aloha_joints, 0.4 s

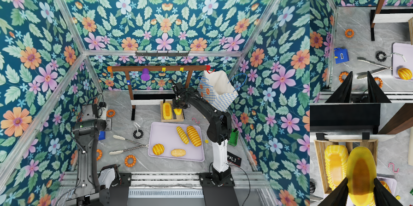R joints 27 121 115 -64 7 25, 444 -102 149, 34 3 -94, 3 -100 -2, 49. L joints 14 57 70 -68 10 10, 239 339 257, 56 0 -83, 0 -100 0, 31. Camera -127 72 901, 63 -1 -78, 0 -100 1
[0.237, 0.988, 1.227, -1.179, 0.171, 0.178, 0.34, 0.469, 2.117, 2.011, -1.126, 0.129, 0.431, 0.53]

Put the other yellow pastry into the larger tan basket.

[0.237, 0.988, 1.227, -1.179, 0.171, 0.178, 0.33, 0.470, 2.144, 1.999, -1.111, 0.141, 0.428, 0.50]
